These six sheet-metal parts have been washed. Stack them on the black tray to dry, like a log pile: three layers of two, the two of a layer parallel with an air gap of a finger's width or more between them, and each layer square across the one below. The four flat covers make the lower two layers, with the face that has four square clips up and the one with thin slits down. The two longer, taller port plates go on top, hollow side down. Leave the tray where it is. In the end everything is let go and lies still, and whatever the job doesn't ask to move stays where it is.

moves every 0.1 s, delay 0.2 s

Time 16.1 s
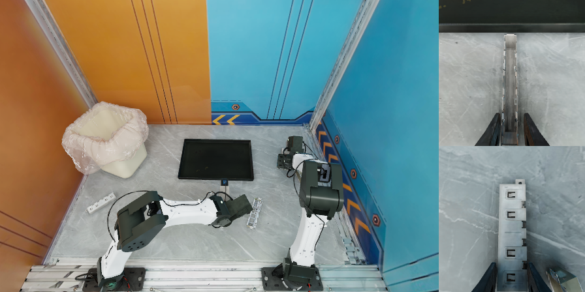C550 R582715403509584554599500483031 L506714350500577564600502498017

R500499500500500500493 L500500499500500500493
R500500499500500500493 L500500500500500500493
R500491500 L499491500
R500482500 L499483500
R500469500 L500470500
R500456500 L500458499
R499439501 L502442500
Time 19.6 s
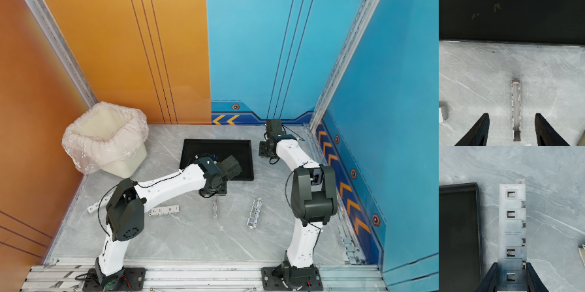C550 R557695403505586551599502488031 L496696356497594533600503502051

R502499501 L508505496484497496500
R502499501 L507506496483497497500
R502499501500501500504 L503505493485498498500
R502499501 L501503491488498498500
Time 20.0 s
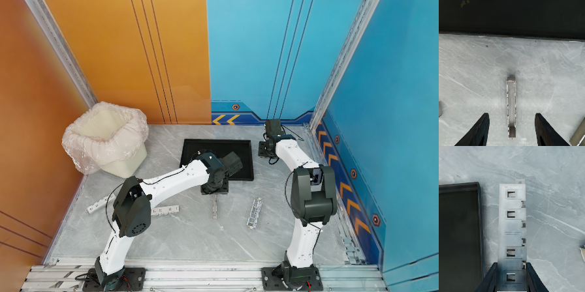C550 R557695403504586551599502489031 L498698357498597523600501503051

R502499501500501500490 L499501490491499498500
L500499492493499498500
L500498494494499498500
R500499501500500500504 L500498496495499498500
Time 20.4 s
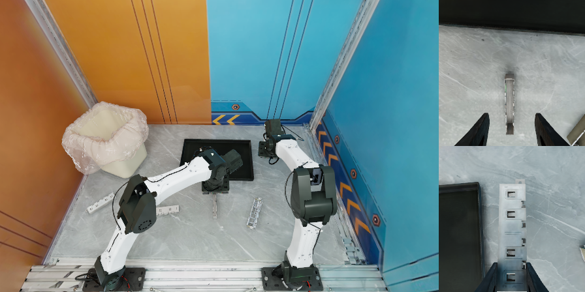C550 R557695403504586551599502489031 L498699356498599516600501504051

L500499497496499499500
R500500500500500500490 L500501498
L500501498
hold
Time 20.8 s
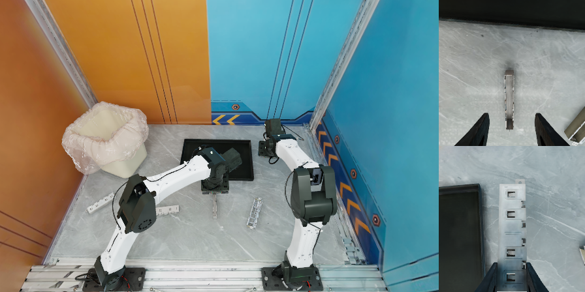C550 R556694404504585552599502489031 L498698355500599513600500504051

R500501499500500500504
hold
R500501499500500500490
hold
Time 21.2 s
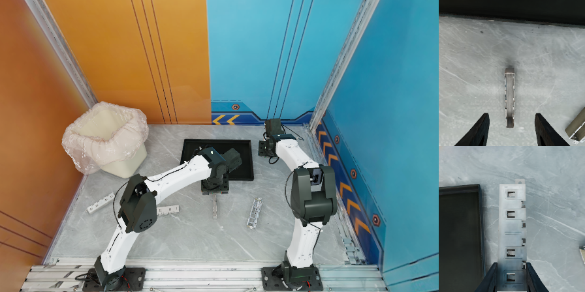C550 R556694404504585552599502489031 L498699354499599511600500504051

R500501499500500500504 L500512501501500500489
L499523502501500500489
R501501499500500500490 L499525501501500500494
L499525502
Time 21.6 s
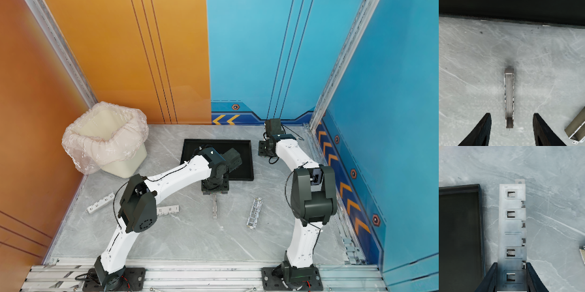C550 R556694404504585552599502489031 L498701354499599511600500504041

L502521505
R500501499500500500504 L501521504502500499500
L501518504
R500500500500500500490 L501515504
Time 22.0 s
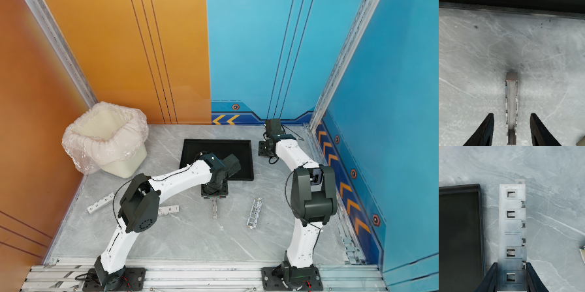C550 R557694403504585552599502489031 L497707354498599511600501504041

L500515503
R500499500500500500504 L498515502
L498516501
R500499500500500500490 L498516501
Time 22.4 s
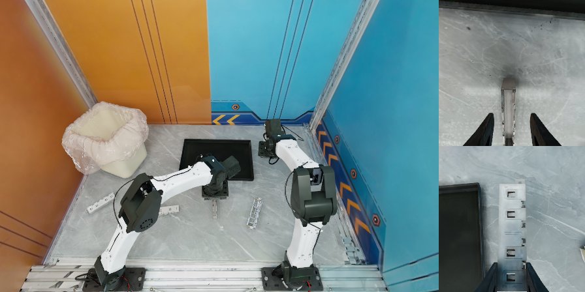C550 R557695403504585552599502489031 L498710354500599512600500504041

L498516502
R500499500500500500504 L498513501
L498510501
R500499500500500500490 L498507501
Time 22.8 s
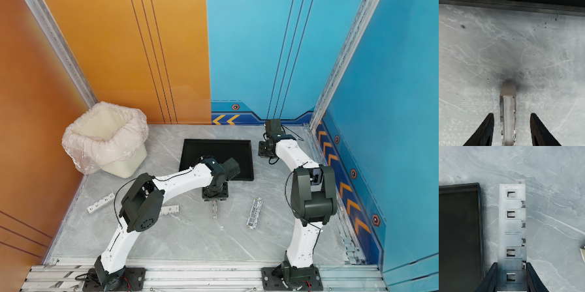C550 R557695403504585552599502489031 L498713354500599512600500504041

L497506501
R500499500500500500504 L497506500
L497506500
R500499500500500500490 L497505500
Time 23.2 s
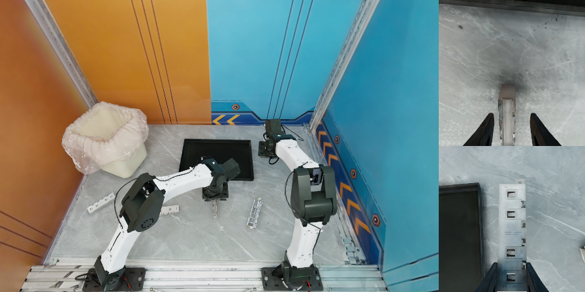C550 R557695403504585552599502489031 L498714355500599512600500504041

L498503501
R500499500500500500504 L499502501
hold
R500499500500500500490
